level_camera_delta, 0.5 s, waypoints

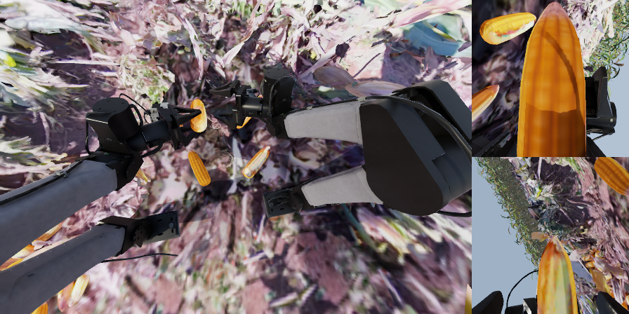R -31 415 280, -94 24 22, 12 89 -45, 78. L -83 399 215, 81 28 51, 3 -90 44, 49. Camera 715, 7 96 26, 100 -7 0

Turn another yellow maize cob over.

R531513477497506473501 L508521425504519531485
